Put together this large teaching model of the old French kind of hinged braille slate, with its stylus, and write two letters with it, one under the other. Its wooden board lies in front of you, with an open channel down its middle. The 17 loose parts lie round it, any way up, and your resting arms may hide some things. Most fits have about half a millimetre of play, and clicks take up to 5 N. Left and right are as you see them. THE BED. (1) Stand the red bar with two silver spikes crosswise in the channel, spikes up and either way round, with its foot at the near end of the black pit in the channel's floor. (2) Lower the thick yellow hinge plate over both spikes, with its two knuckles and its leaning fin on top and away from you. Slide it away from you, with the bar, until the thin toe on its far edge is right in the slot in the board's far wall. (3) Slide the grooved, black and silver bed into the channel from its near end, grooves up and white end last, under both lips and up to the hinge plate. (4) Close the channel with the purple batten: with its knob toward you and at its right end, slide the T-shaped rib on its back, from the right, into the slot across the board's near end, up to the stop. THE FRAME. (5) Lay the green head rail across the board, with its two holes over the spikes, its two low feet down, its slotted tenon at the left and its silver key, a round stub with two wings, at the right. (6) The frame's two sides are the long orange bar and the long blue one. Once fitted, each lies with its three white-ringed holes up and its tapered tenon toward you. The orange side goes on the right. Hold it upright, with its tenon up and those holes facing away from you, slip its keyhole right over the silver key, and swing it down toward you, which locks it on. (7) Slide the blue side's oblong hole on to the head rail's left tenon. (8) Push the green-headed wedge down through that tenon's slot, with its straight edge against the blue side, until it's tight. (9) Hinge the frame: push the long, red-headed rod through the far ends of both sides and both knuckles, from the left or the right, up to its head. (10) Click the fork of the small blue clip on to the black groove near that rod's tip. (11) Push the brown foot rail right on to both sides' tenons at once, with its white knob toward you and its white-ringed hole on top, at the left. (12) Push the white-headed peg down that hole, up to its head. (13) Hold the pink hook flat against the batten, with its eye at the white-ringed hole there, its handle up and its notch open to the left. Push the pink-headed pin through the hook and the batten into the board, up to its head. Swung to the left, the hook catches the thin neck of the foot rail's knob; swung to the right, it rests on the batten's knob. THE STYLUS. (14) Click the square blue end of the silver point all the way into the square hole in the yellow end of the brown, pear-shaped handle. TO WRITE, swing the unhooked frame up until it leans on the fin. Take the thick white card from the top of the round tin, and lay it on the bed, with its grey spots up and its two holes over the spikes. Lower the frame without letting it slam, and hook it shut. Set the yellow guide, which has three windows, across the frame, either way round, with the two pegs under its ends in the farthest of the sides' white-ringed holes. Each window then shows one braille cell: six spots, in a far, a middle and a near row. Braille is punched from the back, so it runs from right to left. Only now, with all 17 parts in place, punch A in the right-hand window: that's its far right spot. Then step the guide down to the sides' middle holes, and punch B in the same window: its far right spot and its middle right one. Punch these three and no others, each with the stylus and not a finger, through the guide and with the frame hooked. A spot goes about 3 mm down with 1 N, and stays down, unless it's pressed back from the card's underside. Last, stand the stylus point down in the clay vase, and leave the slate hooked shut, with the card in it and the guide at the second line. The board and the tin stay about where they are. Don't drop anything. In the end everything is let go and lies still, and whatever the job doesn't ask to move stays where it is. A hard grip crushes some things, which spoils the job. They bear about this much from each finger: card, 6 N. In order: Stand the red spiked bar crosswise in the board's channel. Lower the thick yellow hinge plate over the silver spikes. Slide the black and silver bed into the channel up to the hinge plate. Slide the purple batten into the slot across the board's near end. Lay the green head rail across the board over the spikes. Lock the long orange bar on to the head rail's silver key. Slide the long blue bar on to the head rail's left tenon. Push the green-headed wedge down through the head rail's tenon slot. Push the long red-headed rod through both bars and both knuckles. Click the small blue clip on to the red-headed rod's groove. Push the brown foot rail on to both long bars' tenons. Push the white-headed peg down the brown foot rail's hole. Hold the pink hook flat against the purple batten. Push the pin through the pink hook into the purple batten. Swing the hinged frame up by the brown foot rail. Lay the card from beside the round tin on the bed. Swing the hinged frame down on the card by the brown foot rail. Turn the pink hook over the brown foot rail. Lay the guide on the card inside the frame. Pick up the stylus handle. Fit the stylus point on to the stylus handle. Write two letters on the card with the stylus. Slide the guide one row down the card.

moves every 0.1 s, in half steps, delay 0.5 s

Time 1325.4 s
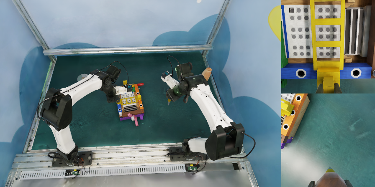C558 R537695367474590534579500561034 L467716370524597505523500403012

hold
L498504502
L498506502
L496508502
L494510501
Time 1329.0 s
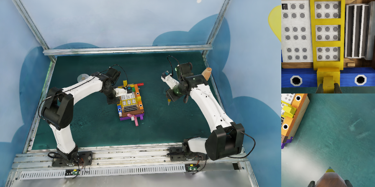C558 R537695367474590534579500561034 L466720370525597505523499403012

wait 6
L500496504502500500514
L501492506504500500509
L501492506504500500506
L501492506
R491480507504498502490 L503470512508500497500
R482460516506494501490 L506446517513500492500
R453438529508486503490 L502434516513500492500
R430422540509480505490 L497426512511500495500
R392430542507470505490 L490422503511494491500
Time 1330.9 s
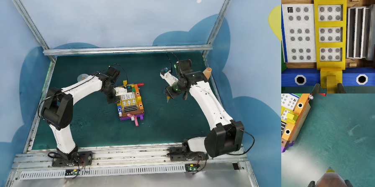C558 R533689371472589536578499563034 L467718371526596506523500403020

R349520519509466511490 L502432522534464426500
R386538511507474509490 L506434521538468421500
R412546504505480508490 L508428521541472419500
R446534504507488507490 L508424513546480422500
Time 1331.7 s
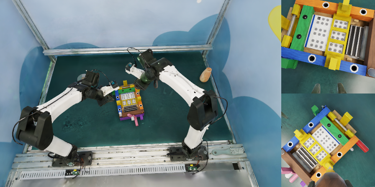C558 R492690379458587524550500587034 L459708369555578529546500411020

R487510495 L503456488542502457500
R487504495 L506456495537504468500
R489500495 L504458502532504476500
R487498495 L505454509526502483500
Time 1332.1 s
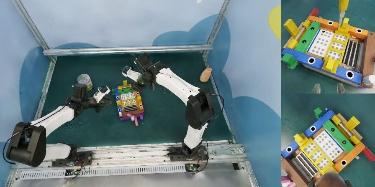C558 R488696379456587524548500588034 L456708365572553545555495417020

R489498495 L505456511521502490500
R489498493 L505462509517500492500
R489498495 L503470508513500494500
R489498495 L503472508511500495500
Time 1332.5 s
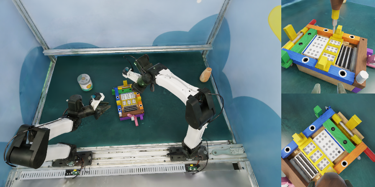C558 R488698379456587524548500588034 L455710360579535550555494417020

R489498493 L501476506509500495500
R489498493 L501478506508498495500
R489498493 L501478506508498495500
R489498493 L501480506508498497500
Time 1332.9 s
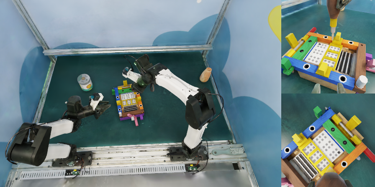C558 R488698380456587524548500588034 L456708361581529551554497416020

R489498495 L501480506508498497500
R491496495 L501478508508498497500
R494496497 L501480506508498497500
R496496496 L501478508508498497500
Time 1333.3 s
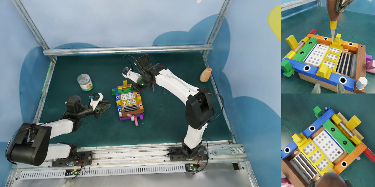C558 R488698380456587524548500588034 L456707361581528551554497416020

R496498498 L501478506508498497500
R496498496 L501480506508498497500
R496498496 L501480508508498497500
R496498496 L501480508508498497500
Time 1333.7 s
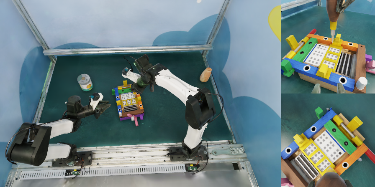C558 R488698379455586524547500588034 L456707361581528551554497416020

R496496498 L501480508508498497500
R496496498 L501478508508498497500
R496496498 L501480506508498497500
R496496498 L501480508508498497500
R496496498 L501480506508498497500
R496496498 L501480506508498497500
R498496500 L501480506508498497500
R500496500 L501480506510498497500
L501480506510498497500
L501482506508500497500
R500496502 L500486504
L500488504
L500488504
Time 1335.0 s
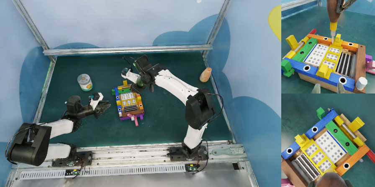C558 R487698379455586523547500589034 L456707361581528551554497416020

R500498500 L500488504
R500500500 L500488504
R500506500 L500488504
R500510500 L500490504
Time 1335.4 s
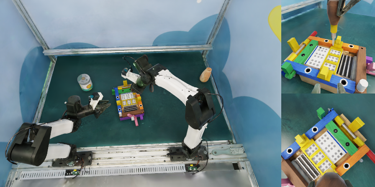C558 R487698379455586523546500589034 L456706361582527551554498416020

R502514498 L500490502
R500514498 L500492502
R500510500 L500494502
R500506500 L500494502
L500494502
L500494502
L500494502
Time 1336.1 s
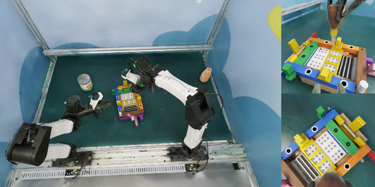C558 R487700379455586523546500589034 L456705361582526552554499416020

L500494502
L500494502
L500494502
L500494502
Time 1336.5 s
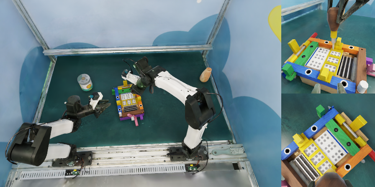C558 R487701379455586523546500589034 L456705361582526552554499416020

L500494502
L500496502
hold
L500496502
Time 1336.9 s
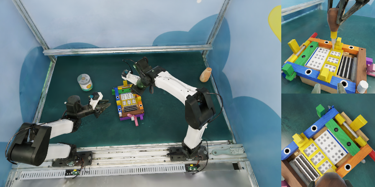C558 R487701379455586523546500589034 L456705361582526552554499416020

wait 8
R500502500
R500504500
R500506500
R498508502
R498508502
R498510504
R498512502
R498512502
R498512504
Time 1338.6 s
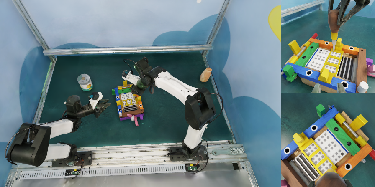C558 R487701378455586523546500589034 L456705361582525552554499416020

R498512504
R498512502
R498514502
R498512502
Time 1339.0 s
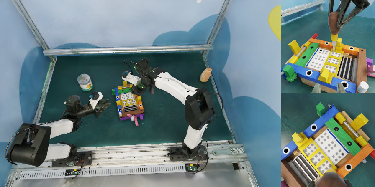C558 R487702378455586524546500589034 L456705362582525552554499416020

R498512502
R498510502
R500510502
R500510502
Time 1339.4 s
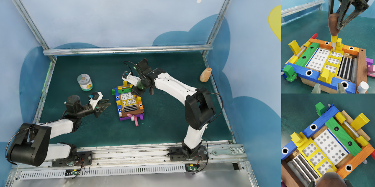C558 R487704378454586524546500589034 L456705362582525552554499416020

R500510500
R500508500
R500508500
R500510500
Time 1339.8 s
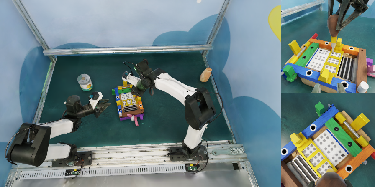C558 R487704379454586524546500589034 L456704362582525552554499416020

R500508500
R500508500
R500508500
R500508500
R500510500
R500508500
R500508500
R500508500
R500508500
R500508500
R500508500
R500508500
R500508500
R500508500
R500508500
R500508500
R500508500
R500506500
R502506500
R502506500
R500500498
R498494498
R498484496
R500476496
R501472490
R503468488
R505470487
R506468485500500502490
R507468487
R507468487
R507468487
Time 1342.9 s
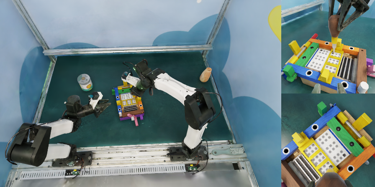C558 R486704378454586523546500589034 L456704362582525552554499416020

R507470487
R507468487
R507472487
R503476492
R500476498
R498474500
R498474502505502506490
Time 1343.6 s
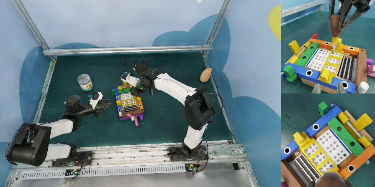C558 R487703377455586523545500589034 L456704362582525552554499416020

R498476502503502506490
R498478504
R498482504
R498482504
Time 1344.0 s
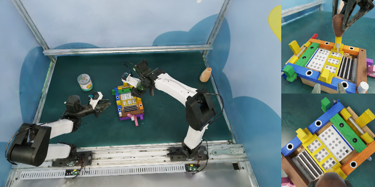C558 R487703375456587521545501589034 L456704362582525552554499416020

R498482504
R499482506
R499482506
R499482506
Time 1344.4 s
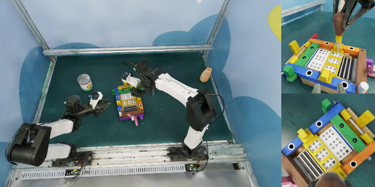C558 R487702375455587521545501589034 L456704362582525552554499416020

R499482506
R499482506
R499482506
R499482506
R498486504
R500494502
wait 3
R500504502
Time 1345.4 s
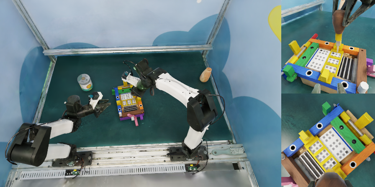C558 R487700375454586522545501589034 L456704362582525552554499416020

R500506502
R500508502502502498490
R500510502
R502510504
R502510504
R502510504
R502510504
R502510504
R502510504
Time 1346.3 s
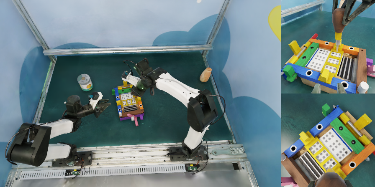C558 R487700375454586523546501589034 L456704362582525552554499416020

R502510502
R502510500
R502508498
R500506498
R500506498
R500504498
R500504498
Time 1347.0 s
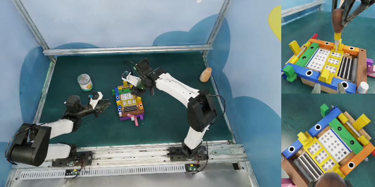C558 R487700376454586524546500589034 L456704362582525552554499416020

R500504498
R500504498
R500504498
R500504498
R500504498
R500504498
R500504498
R500504498
R502504498
R500504498
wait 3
R500502500
R500504500
R500506500
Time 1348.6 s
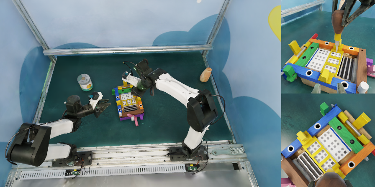C558 R487701376454586524546500589034 L456704362582525552554499416020

R500508500
R500508500
R498508502
R498508502
R498508502
R498510502
R498510502
R496508502
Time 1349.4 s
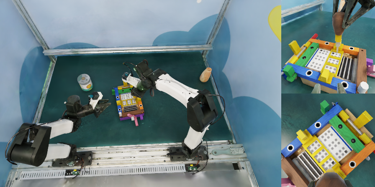C558 R487702375455586523546500589034 L456704362582525552554499416020

R498510502
R498510502
R498510502
R500508502
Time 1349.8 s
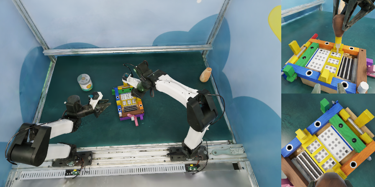C558 R487704375455586524546500589034 L456704362582525552554499416020

R500508500
R500508500
R500508500
R500508500
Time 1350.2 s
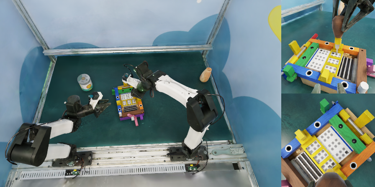C558 R487704376454586524546500589034 L456704362582525552554499416020

R500508500
R500508500
R500508500
R500508500
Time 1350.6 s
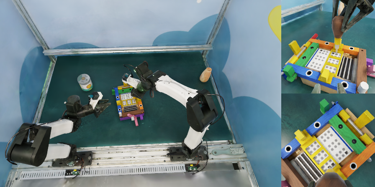C558 R487704376454585524546500589034 L456704362582525552554499416020

R500508500
R500506500
R502506500
R502506500
R500506500
R502506500
R502506500
R502506500
R502508500
R500506500
R502506500
R502506500
R500506498
R502506498
R502506500
R502506498
R500500500
R500494500500500500490
R500486500
R500476500
R500468500
R500460500
R498458502
R498462502
R498468502
R498472502
R496472504
R496474504
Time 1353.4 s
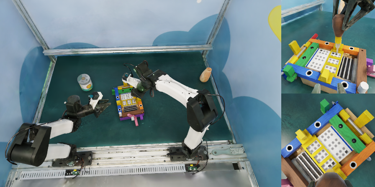C558 R487703375455586524546500589034 L456704362582525552554499416020

R496472504
R496472504
R497472506
R497472506
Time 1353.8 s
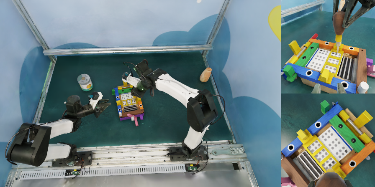C558 R487702375455586523546500589034 L456704362582525552554499416020

R497472506
R497472506
R497472506
R496476504
R498486502
R502492500
R502494500
R500494500
R500492500
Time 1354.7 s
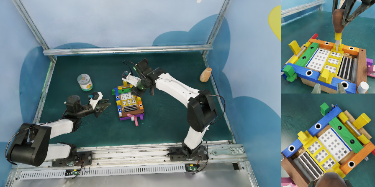C558 R487700376454586524546500589034 L456704362582525552554499416020

R500492500
R500492500
R500492500
R500492500
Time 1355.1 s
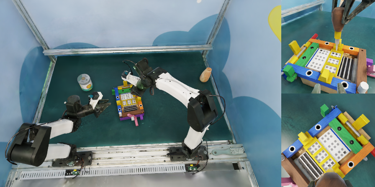C558 R487699376454586524546500589034 L456704362582525552554499416020

R500492500
R500492500
R500492500
R500492500
R500488502 L493486511500494502500
R500484500 L487472524502490502500
R500474500 L468470536493480507500
R500468500 L453480546483470512500
R511462513502506502490 L436498541468460518500
R525460523502512502490 L424512537456454523500
R552460555504524504490 L410520526447450526500
R576460586507536505490 L399526517441448529500
R605460611511548507490 L391534498435448533500
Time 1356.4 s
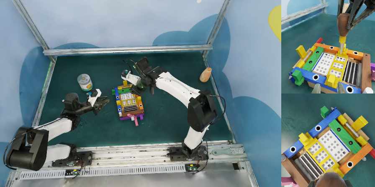C558 R487697376454586524546500589034 L454699365579524556558501418020

R622466617511554507490 L385540483432448536500
R633474614511558507490 L383534461428450538500
R639472611513558509490 L379528445426452538500
R644474605515558508490 L385522428426456538500
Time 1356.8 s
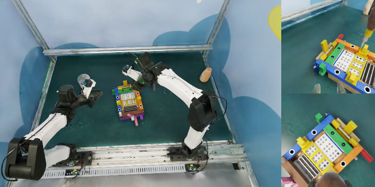C558 R490691381454584529551499586034 L443694373563538567574496433020

R650474600517556508490 L392522415426460536500
R657478591519556508490 L418524415437470529500
R660478585521556508490 L437524422446478524500
R665482574521556506490 L464536434457488515500
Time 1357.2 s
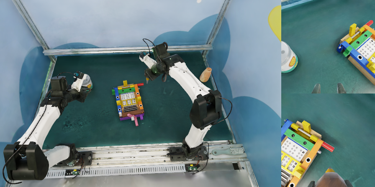C558 R510686398463582544574497568034 L427691375538562568590493456020

R670488564521556506490 L480542448465494510500
R675496551519556504490 L488536461475498507500
R680502540519556504490 L491528473481500506500
R680512526519554504490 L492524479485500506500
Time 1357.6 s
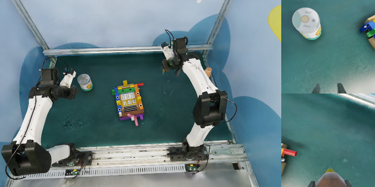C558 R536682412476577559591497542034 L412688368515582555597498476020

R681518516516554502490 L494522481486500504500
R670520505516550502490 L494522483486500504500
R657514501518546500490 L494520483486500504500
R621518501514536500490 L494522483486500504500
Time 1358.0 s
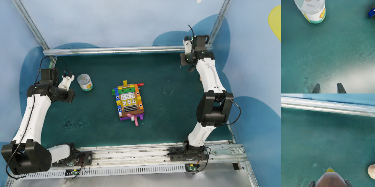C558 R564678420494571570599496513034 L410691363511588546598499480020

R591518500512528499490 L494520483486500504500
R551520504506516499490 L494520485486500504500
R527528503500508502490 L494520485486500504500
R517526504 L494520485488500503500
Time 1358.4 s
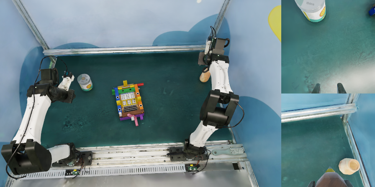C558 R592678420513566574599498484034 L410691363510588546598499480020

R515526504 L494518485488500503500
R515526504 L494516485488500503500
R515526504 L494518485488500503500
R515526504 L494518485488500503500
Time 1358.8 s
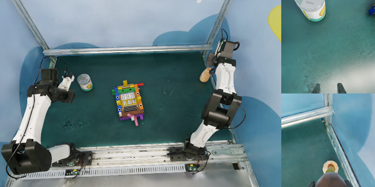C558 R605678419523563574596498472034 L410691363510589545598499479020

R515526504 L494518485488500503500
R513522505 L494518485488500503500
R509514505 L494518485488500503500
R505502506 L494516487490500503500
R502496504 L495512489492500503500
R502496504 L497508492
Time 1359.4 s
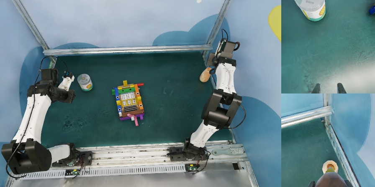C558 R605679419523563574596499471034 L410691363510589545598499479020

R502498502 L499506494
L500506496
L500504496
L500504496
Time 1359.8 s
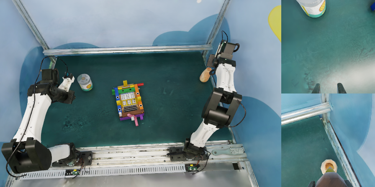C558 R606681419523565573595499470034 L409693362510590542598499479020

L500504496
L500504498
L500504498
L500504498
L500504498
L500504498
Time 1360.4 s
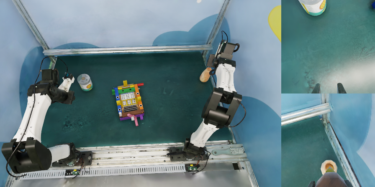C558 R607681419523564573595499470034 L409693361509591541598500479020

hold
hold
hold
hold
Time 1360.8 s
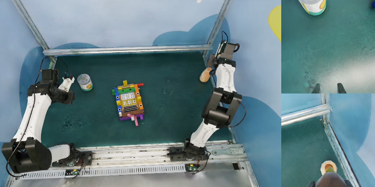C558 R607681419524564573595499470034 L409693361509591541598500479020

R500504500
R500508500
R500518500
R500524500
R500528504
R501524506500500500490
R503516512496500502490
R504514516492500503490
R506516517487500506490
R504506518485500506490
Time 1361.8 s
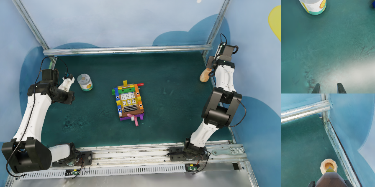C558 R607685419523565573595499470034 L409693361509591541598500479020

R504502516485500506490
R501504512483500506490
R499512508479500508490
R499516506477500509490
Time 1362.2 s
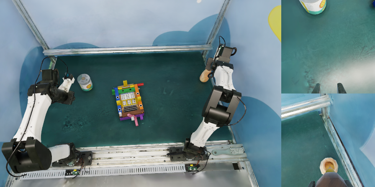C558 R607689420523567571595499470034 L409694361509591540598500479020

R496518504477500509490
R496518502477500509490
R494518501477500509490
R494518501475500509490
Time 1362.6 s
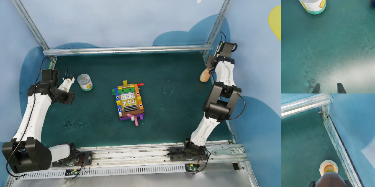C558 R608690423521571567595500470034 L409694361509591540598500479020

R494518501475498509490
R494518501475498509490
R491520495477498507490
R489520489479498506490
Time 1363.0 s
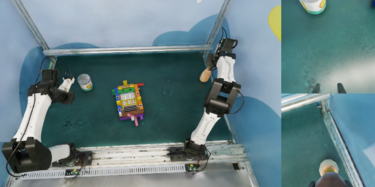C558 R609692426519576562595500470034 L409694361509591540598500479020

R488518485483498506490
R489510487488498503490
R489504491492498501490
R491502493494498501490
